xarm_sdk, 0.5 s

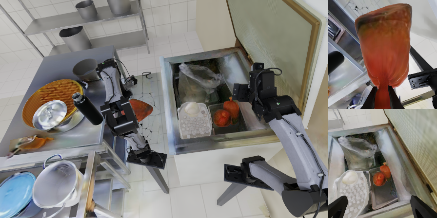R 273 -191 656, 82 2 -57, 3 -100 1, 92. L 208 391 554, 4 8 -100, -39 -92 -9, 17. Camera -261 -17 1222, 55 23 -80, 22 -97 -13
right.set_servo_cartesian([273.3, -191.0, 655.9, 179.3, -55.6, 2.0])
right.set_gripper_position(850)
left.set_servo_cartesian([207.7, 391.3, 554.0, -175.0, -0.5, -22.9])
left.set_gripper_position(153)

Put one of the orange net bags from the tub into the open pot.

right.set_servo_cartesian([273.3, -191.1, 656.0, 179.3, -55.6, 2.0])
left.set_servo_cartesian([214.8, 389.9, 571.4, -171.2, -6.1, -26.6])
left.set_gripper_position(0)
